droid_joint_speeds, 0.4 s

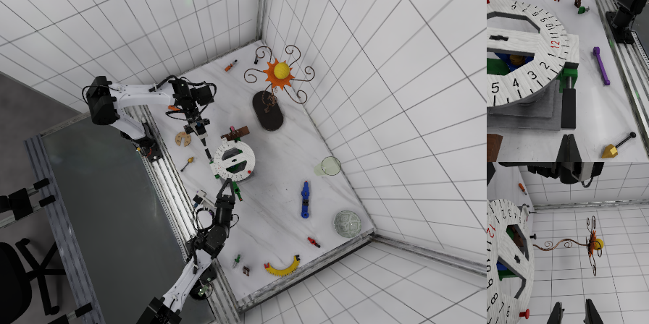R joints 28 64 20 47 -28 -86, 271 -73 233, 56 83 4, 3 -6 100, 20. L joints -7 90 63 -62 58 80, 249 129 156, -11 -84 -53, -99 4 15, 0. Camera 297 -149 976, 8 16 -98, 89 -45 0

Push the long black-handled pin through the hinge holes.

[-0.11, -0.03, 0.57, -0.75, -0.08, 0.28, 0.80, 0.05, 0.05, -0.18, 0.14, 0.04, 0.08, 1.00]
